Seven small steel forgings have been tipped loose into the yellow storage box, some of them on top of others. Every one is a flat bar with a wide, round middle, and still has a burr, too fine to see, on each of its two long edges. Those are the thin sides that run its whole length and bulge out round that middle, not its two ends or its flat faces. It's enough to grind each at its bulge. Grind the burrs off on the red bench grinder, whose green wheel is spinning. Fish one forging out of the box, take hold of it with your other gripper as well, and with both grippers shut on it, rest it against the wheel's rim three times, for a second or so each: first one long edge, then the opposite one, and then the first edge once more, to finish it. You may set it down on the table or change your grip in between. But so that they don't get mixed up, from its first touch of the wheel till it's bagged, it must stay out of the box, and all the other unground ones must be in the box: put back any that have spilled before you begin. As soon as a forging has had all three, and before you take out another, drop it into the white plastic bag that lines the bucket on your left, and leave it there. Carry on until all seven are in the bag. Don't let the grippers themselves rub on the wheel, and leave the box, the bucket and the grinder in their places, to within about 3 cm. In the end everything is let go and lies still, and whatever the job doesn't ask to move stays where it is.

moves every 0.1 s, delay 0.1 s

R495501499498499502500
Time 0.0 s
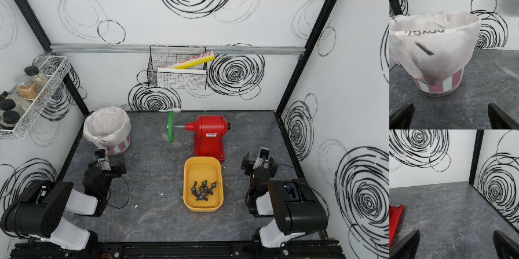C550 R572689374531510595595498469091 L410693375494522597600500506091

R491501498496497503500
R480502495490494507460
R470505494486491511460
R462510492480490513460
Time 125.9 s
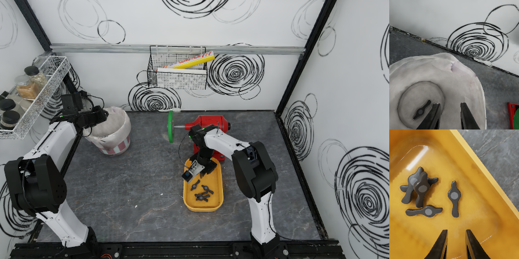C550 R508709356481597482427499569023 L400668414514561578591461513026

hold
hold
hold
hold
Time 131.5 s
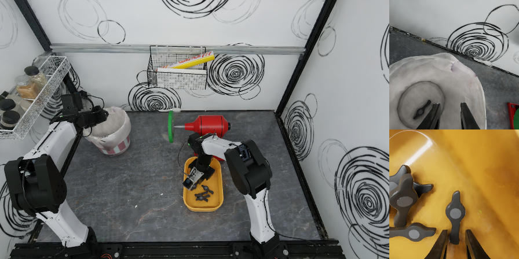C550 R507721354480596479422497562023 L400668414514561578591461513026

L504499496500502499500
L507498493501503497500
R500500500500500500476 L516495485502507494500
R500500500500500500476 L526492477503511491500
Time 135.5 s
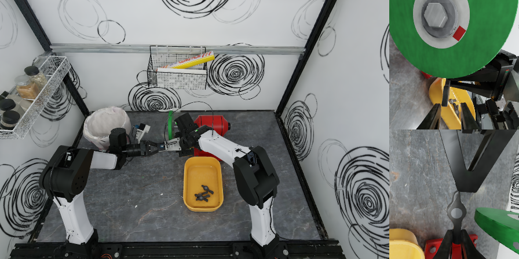C550 R481692383454580539485450585012 L468688383597514521523416451026

R500496500 L508501503
L507501503
R501502499 L506501503
R501503499 L504501503
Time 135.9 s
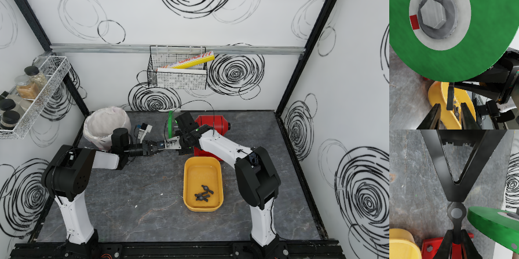C550 R481690384453578541486448584012 L470688384597514521523416451026

R501503499 L503501502
R501503499 L503501502
R501503499 L503501501
R501503499 L503501501
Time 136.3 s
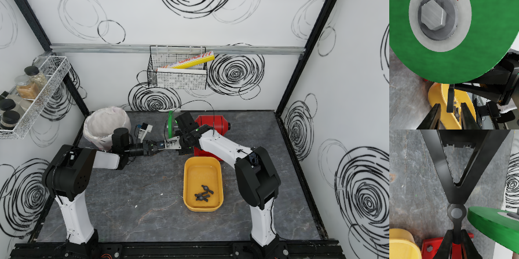C550 R481690384453578541486448584012 L471688384597514521523416451026

R501502499 L502501501
R501502499
R501503499
R500502499
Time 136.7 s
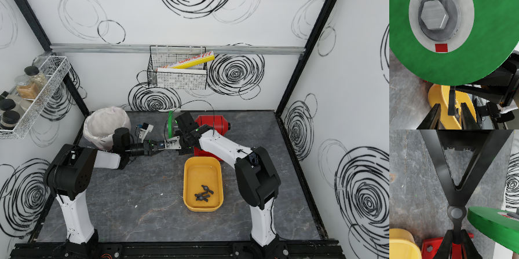C550 R481690384453578541486448584012 L471689385597514521523416451026

R500502499
R500502499
R500502499
R500502499
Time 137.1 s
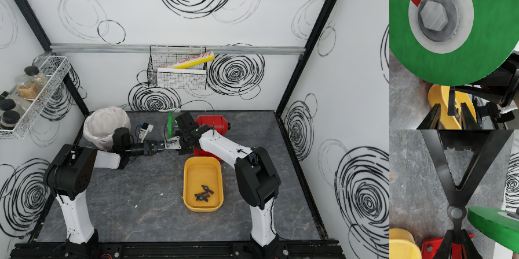C550 R481690384453578541486448584012 L471689385597514521522416451026

R501502499
R500502499
hold
hold
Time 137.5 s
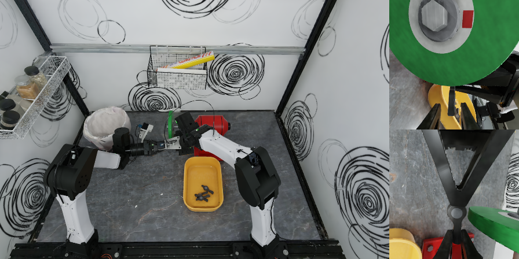C550 R481690383453579540485448584012 L471689385597514521522416451026

hold
hold
hold
hold
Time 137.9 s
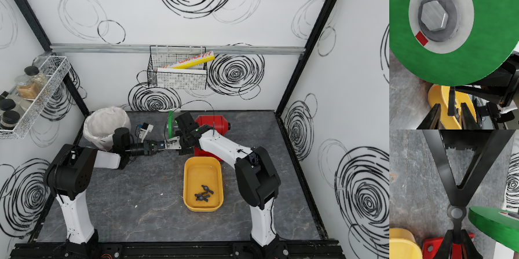C550 R481690383453579540485448584012 L471689385597514521522416451026

hold
hold
hold
hold
